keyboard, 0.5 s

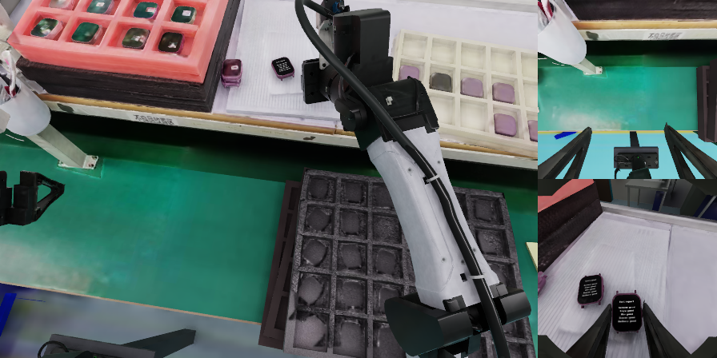R 90 418 404, -17 57 80, 98 0 20, 39. L -350 387 160, 7 88 48, 99 0 -15, 92. Camera 699, 0 92 40, 100 0 0

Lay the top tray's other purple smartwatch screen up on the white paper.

R> r1 x39
